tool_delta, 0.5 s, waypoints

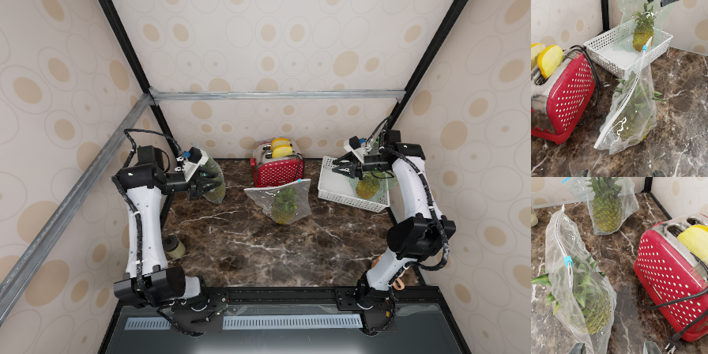R 266 545 508, -86 43 26, 29 0 96, 34. L -158 491 400, 83 38 41, 44 0 -90, 35. Camera 886, 0 77 64, 100 0 0

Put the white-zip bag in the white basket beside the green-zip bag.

R514469546525506490501 L500500500500500500501
